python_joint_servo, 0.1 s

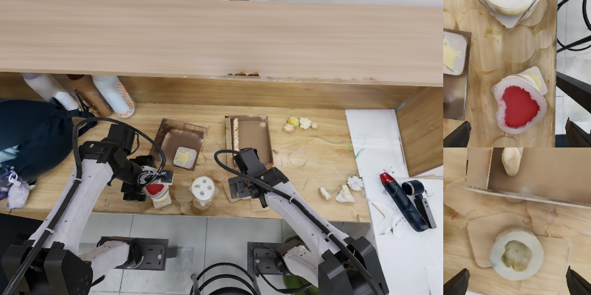R joints 30 77 45 -44 5 15, 234 -122 73, 26 6 -96, 26 -97 1, 92. L joints -2 77 59 -72 16 91, 212 191 128, 0 -27 -96, -100 5 -1, 91. Camera 20 -33 852, 41 1 -91, 3 -100 1
right.servo_j([0.526, 1.348, 0.793, -0.760, 0.084, 0.259])
right.gripper.move(0.092)
left.servo_j([-0.034, 1.344, 1.026, -1.253, 0.282, 1.587])
left.gripper.move(0.091)

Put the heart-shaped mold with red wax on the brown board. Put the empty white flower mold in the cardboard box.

right.servo_j([0.527, 1.375, 0.737, -0.673, 0.083, 0.256])
left.servo_j([-0.041, 1.355, 0.956, -1.185, 0.279, 1.578])
left.gripper.move(0.092)
